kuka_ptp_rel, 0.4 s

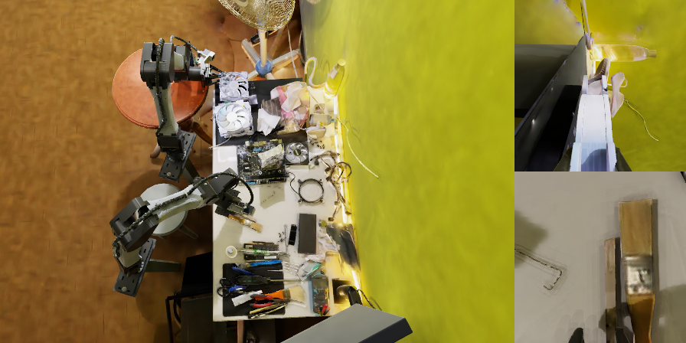R joints 54 114 73 -31 28 57, 309 73 26, 53 -5 -84, -13 -99 -2, 22. L joints 105 121 57 -20 85 -5, 79 580 60, 96 26 -9, 9 1 100, 25. Camera 437 -119 1255, -9 28 -96, 96 29 0

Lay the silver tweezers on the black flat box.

R: PTP_REL {A1 -0.02, A2 0.64, A3 -0.51, A4 1.16, A5 -0.01, A6 -0.02}
R: GRIP(20.8)
L: PTP_REL {A1 -0.20, A2 1.51, A3 -0.73, A4 1.11, A5 0.10, A6 0.44}
L: GRIP(0.0)
